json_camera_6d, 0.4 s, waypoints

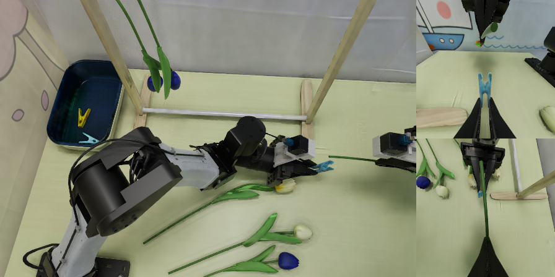R 343 48 597, -50 20 84, 13 -94 30, 0. L 227 67 669, 97 21 10, -15 91 -40, 14. Camera 715, -6 -37 -93
{"right": {"position": [0.343, 0.048, 0.597], "rotation": [-0.858, -0.260, -0.443, 0.132, -0.945, 0.300], "gripper": 0.000}, "left": {"position": [0.227, 0.067, 0.669], "rotation": [0.176, -0.371, -0.912, -0.149, 0.905, -0.398], "gripper": 0.014}}

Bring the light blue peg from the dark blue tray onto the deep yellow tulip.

{"right": {"position": [0.335, 0.050, 0.597], "rotation": [-0.839, -0.289, -0.461, 0.139, -0.933, 0.331], "gripper": 0.000}, "left": {"position": [0.232, 0.058, 0.654], "rotation": [0.129, -0.344, -0.930, -0.163, 0.918, -0.362], "gripper": 0.008}}
